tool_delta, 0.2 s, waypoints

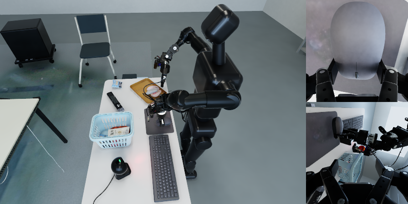R 72 834 1022, -16 37 -92, 10 -92 -39, 81. L 56 1030 820, 1 99 16, 18 16 -97, 61. Camera 1079, 0 71 71, 100 0 0

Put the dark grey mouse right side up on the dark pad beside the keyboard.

R500500500500500500501 L475514507496493508460
